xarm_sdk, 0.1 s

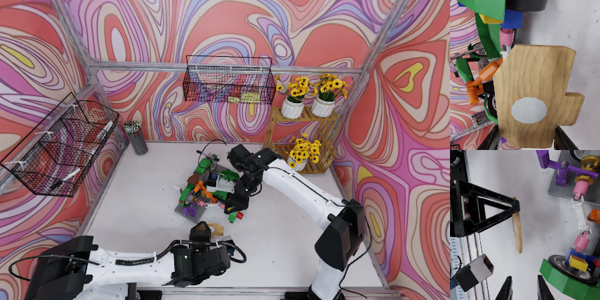R 242 -8 190, -18 45 -87, 95 -16 -28, 22. L 201 79 101, 86 -3 -50, -50 4 -86, 47. Camera -90 15 818, 70 -1 -72, 0 -100 2
right.set_servo_cartesian([242.0, -8.4, 189.8, -162.1, -23.2, 72.9])
right.set_gripper_position(197)
left.set_servo_cartesian([201.4, 79.1, 101.0, -120.1, 1.2, -92.8])
left.set_gripper_position(426)

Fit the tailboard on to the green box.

right.set_servo_cartesian([242.0, -9.3, 187.1, -161.8, -22.8, 72.6])
right.set_gripper_position(201)
left.set_servo_cartesian([213.3, 59.9, 135.9, -109.3, 1.4, -98.6])
left.set_gripper_position(17)
